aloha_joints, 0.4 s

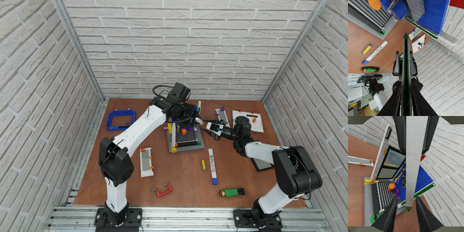R joints 14 95 43 37 -45 -46, 386 -90 184, 50 85 -19, 76 -32 56, 35. L joints -36 110 109 -51 26 -100, 356 -42 267, 20 -68 -70, 76 -34 56, 16. Camera -121 68 897, 62 0 -78, 1 -100 1
[-0.620, 1.911, 1.899, -0.895, 0.452, -1.751, 0.18, 0.239, 1.659, 0.742, 0.642, -0.793, -0.811, 0.40]

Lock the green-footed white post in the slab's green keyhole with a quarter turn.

[-0.620, 1.911, 1.899, -0.895, 0.452, -1.751, 0.00, 0.260, 1.691, 0.774, 0.660, -0.751, -0.780, 0.41]
